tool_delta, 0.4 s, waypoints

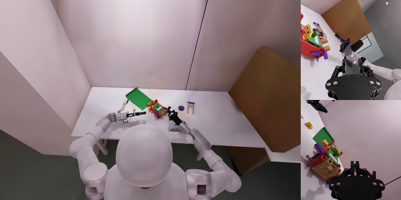R 136 970 670, -62 -19 76, 46 -87 16, 5. L -63 956 646, 99 -14 9, -7 -84 -53, 32. Camera 1109, -1 78 63, 100 1 0

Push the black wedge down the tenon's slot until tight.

R546480516506532461495 L500500500500500500501
